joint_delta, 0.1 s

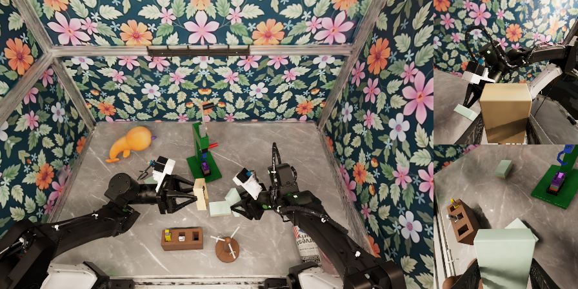R joints 16 64 39 -27 -41 -22, 232 -126 156, 26 75 -61, 83 -50 -25, 52. L joints -33 78 30 63 59 -35, 198 5 286, -4 -99 12, -92 8 37, 46. Camera -125 -60 885, 64 0 -77, -1 -100 -1

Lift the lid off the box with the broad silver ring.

R534596580350706413498 L500500500500500500497
